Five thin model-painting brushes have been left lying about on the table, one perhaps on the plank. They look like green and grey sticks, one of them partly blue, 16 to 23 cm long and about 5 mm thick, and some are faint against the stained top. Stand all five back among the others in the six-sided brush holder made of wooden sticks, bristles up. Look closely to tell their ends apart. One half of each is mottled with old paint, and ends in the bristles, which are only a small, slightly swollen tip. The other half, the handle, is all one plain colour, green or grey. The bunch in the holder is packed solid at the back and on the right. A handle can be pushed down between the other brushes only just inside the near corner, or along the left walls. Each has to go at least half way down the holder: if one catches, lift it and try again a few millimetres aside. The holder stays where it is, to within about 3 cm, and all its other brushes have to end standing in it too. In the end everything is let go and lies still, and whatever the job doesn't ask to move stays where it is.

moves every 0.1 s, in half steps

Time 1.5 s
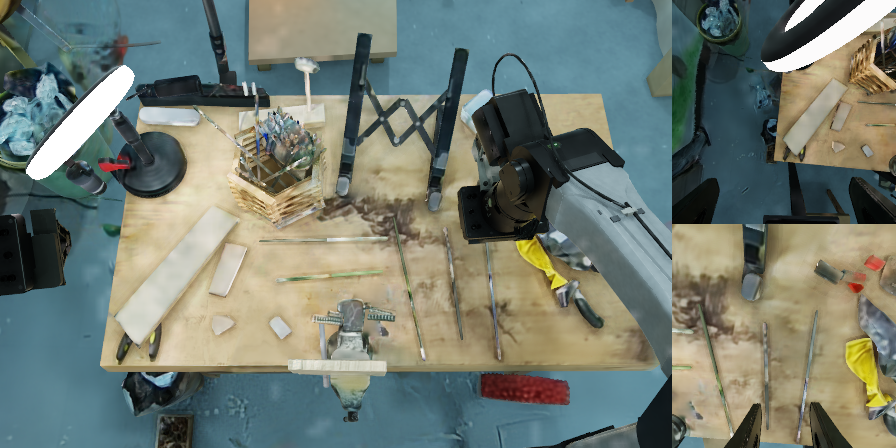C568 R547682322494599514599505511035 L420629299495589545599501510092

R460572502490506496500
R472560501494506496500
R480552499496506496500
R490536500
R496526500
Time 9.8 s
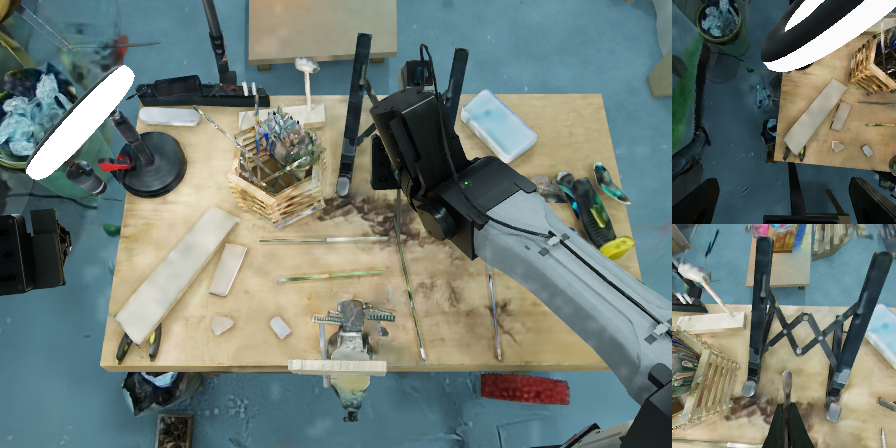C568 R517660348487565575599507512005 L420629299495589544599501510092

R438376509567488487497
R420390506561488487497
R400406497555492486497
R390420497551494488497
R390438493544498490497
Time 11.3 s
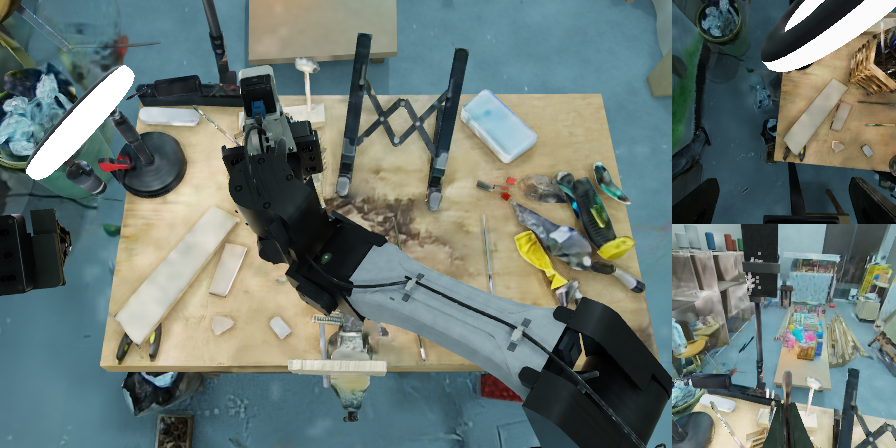C568 R477636348479509597598495521005 L420629299495589544599501510092

R488490489
R489488487
R489488487
R489488487
R489488487
R489488487
R489488487
R490490490
R492490494
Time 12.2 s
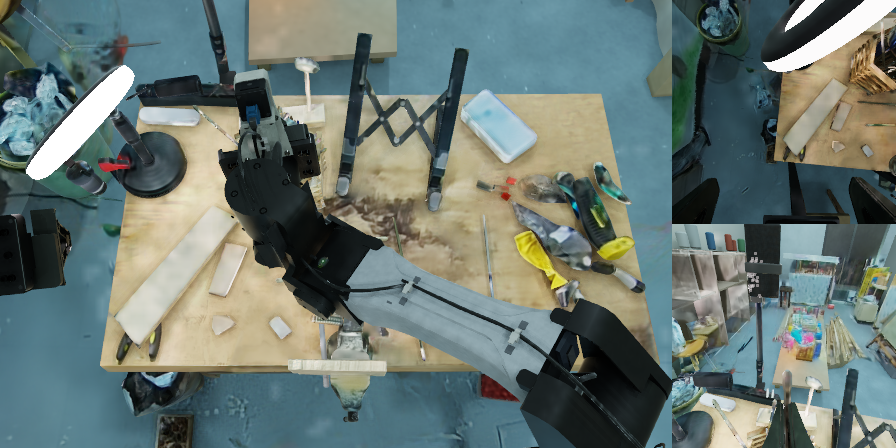C568 R476636347480508598598494521005 L420629299495589544599501510092

R494492498
R494492498
R496492498
R496492498
R496492498
R494492498
R496492498
R496492498
R496492498
R496492498
R496492498
R496492500
R496492500
R496494500
R498496500
R498496500
R498496500
R496500502
R494502504
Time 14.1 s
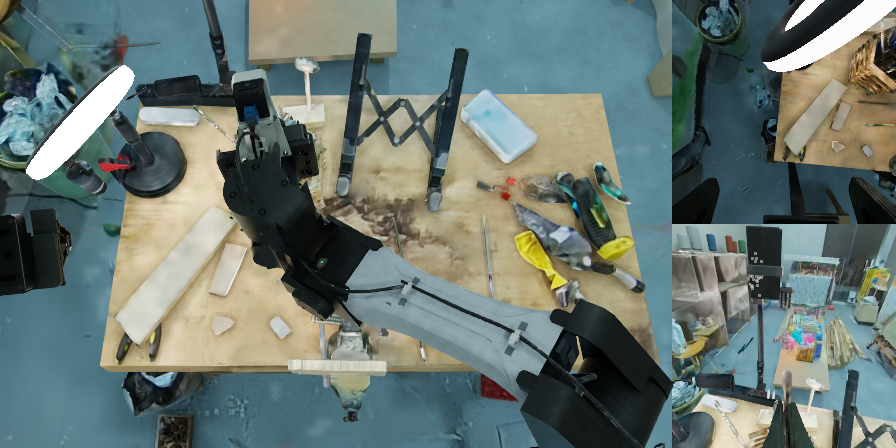C568 R476635347479508598598494521005 L420629299495589544599501510092

R492508504
R492514506
R492516504
R494520504
R496522502
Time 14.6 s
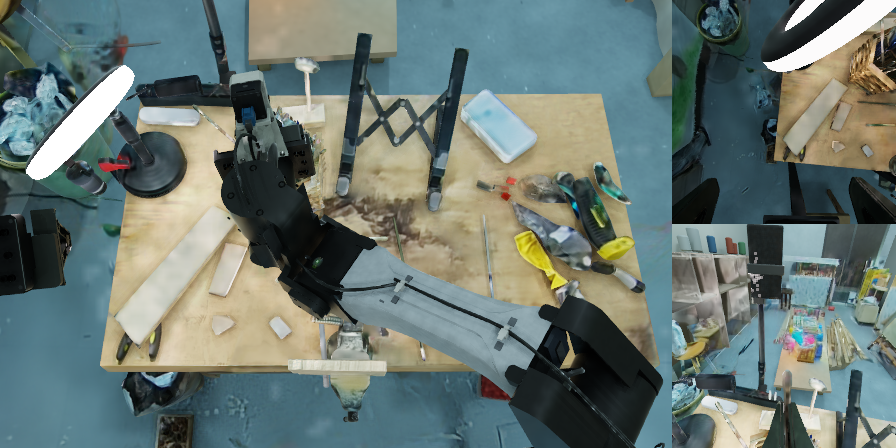C568 R475636347480507598598495521005 L420629299495589544599501510092

R496522500
R498528500
R498534500
R500538498
R500544498494498496497
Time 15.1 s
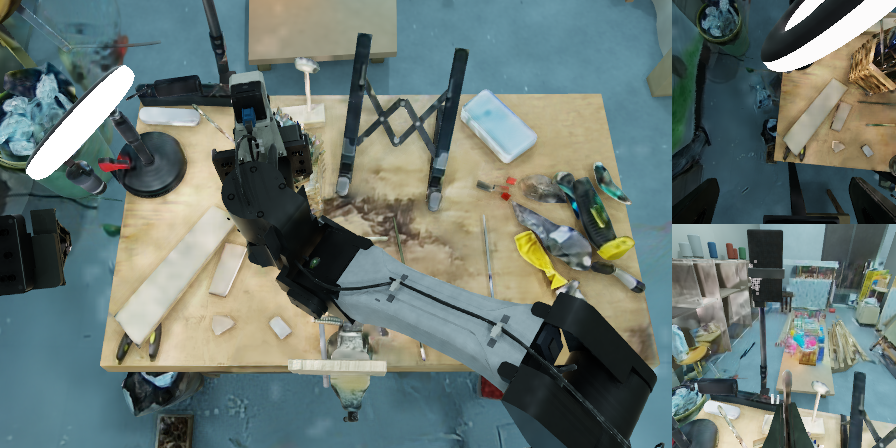C568 R474636348479505598598497521005 L420629299495589544599501510092

R502550498494498494497
R502554498494498494497
R502558498494498492497
R502560498492498492497
R502558496492498492497
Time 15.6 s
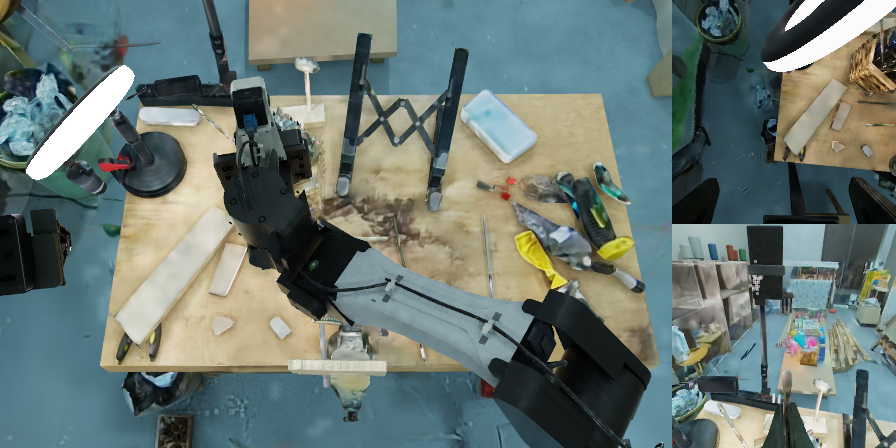C568 R474638348479504598598498521005 L420629299495589544599501510092

R504558496492498492497
R504558496494498492497
R502556498494498492497
R502558498492498492497
R502558496492498492497
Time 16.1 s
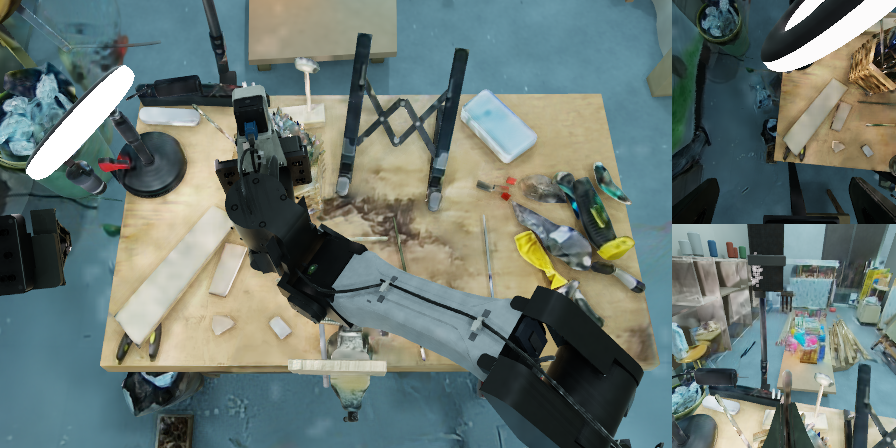C568 R474642348479504598598497521005 L420629299495589544599501510092

R504554496494498494497
R504552496494498494497
R504554496494498492497
R502558496492498492497
R502562496492498490497
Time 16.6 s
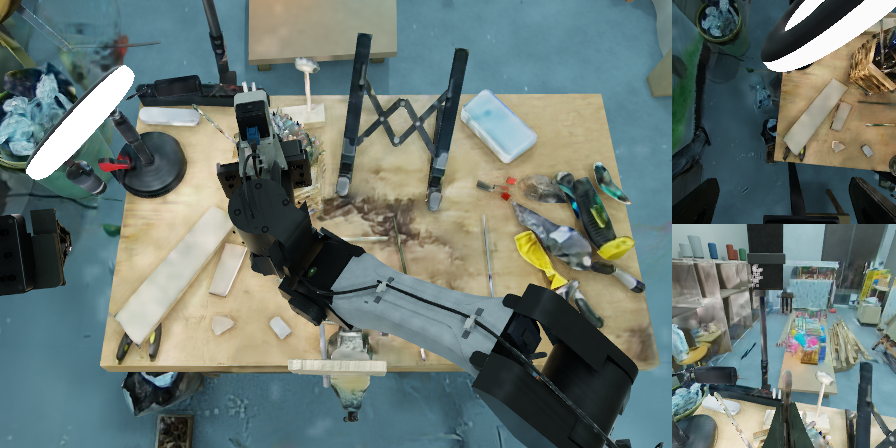C568 R474643348479503598598498521005 L420629299495589544599501510092

R502566496492498490497
R502566496492498492497
R502566496492498490497
R502572496490498490497
R502576496491498488497
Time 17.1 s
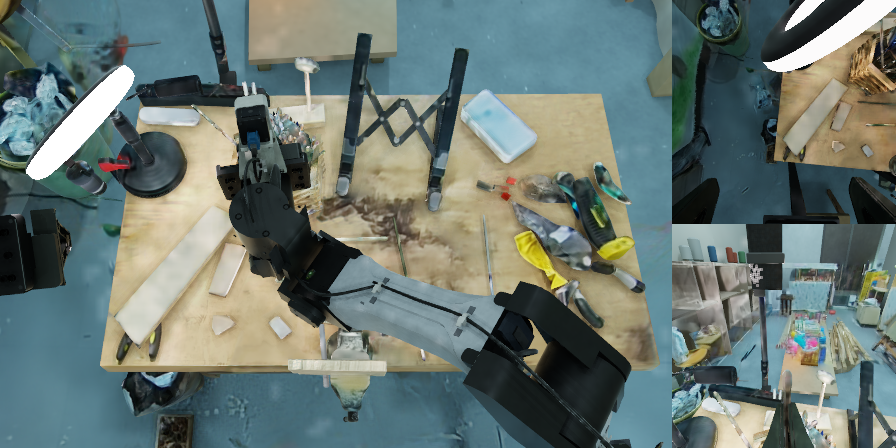C568 R473644348480501598598499520005 L420629299495589544599501510092

R502582496489498487497
R500500500500500500497
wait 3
R498498500
R498492500
R500486500
